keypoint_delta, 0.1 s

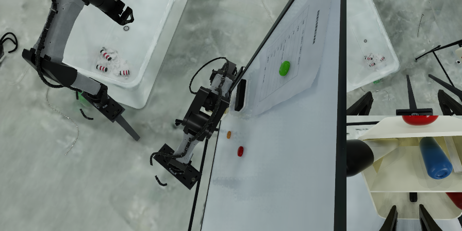R 241 968 329, 33 94 -12, 24 4 97, 33. L -188 668 582, 31 88 36, 75 1 -66, 93. Camera 1976, 0 96 27, 100 0 0

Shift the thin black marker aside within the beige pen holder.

R505523504505501511501497503 L500500500
